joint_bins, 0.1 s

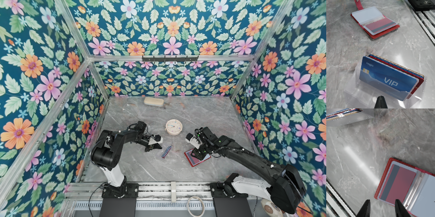R joints 37 68 44 -45 -14 -5, 178 -122 110, 12 39 -91, 72 -67 -20, 32. L joints -17 101 46 -26 60 76, 230 85 71, -18 -85 -50, -98 17 6, 0. Camera -110 62 911, 62 0 -78, 0 -100 0

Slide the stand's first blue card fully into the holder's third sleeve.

130 133 132 128 125 115 87 127 128 127 131 128 126 0
